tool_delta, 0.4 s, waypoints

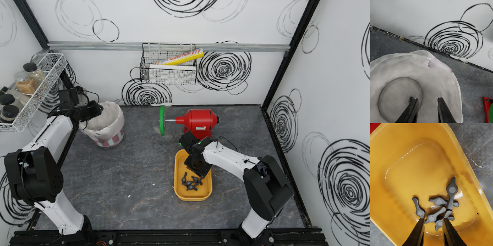R 59 796 399, -3 98 18, 83 13 -54, 25. L -400 659 639, 13 61 78, 91 -40 15, 26. Camera 883, 1 76 64, 100 -1 0

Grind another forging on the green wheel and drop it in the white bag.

R490528504487495500501 L500500500500500500501
